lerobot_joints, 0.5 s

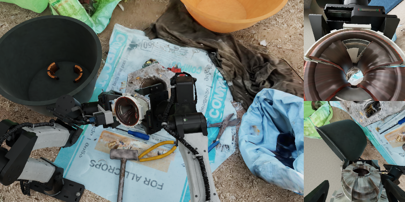R joints 24 73 67 -40 -39 89, 260 4 255, 24 80 -56, -64 -30 -71, 88. L joints -11 76 16 74 57 30, 261 36 227, 37 -92 13, -66 -36 -66, 60. Camera -134 -162 1051, 46 15 -87, 32 -95 0
{"right_j1.pos": 24.0, "right_j2.pos": 72.5, "right_j3.pos": 67.0, "right_j4.pos": -40.1, "right_j5.pos": -39.1, "right_j6.pos": 89.0, "right_grip.pos": 94, "left_j1.pos": -10.7, "left_j2.pos": 76.3, "left_j3.pos": 16.2, "left_j4.pos": 74.3, "left_j5.pos": 56.7, "left_j6.pos": 30.1, "left_grip.pos": 64}

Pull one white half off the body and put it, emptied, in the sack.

{"right_j1.pos": 23.8, "right_j2.pos": 72.7, "right_j3.pos": 65.9, "right_j4.pos": -40.4, "right_j5.pos": -38.5, "right_j6.pos": 88.8, "right_grip.pos": 93, "left_j1.pos": -10.7, "left_j2.pos": 76.3, "left_j3.pos": 16.2, "left_j4.pos": 74.3, "left_j5.pos": 56.7, "left_j6.pos": 30.1, "left_grip.pos": 21}
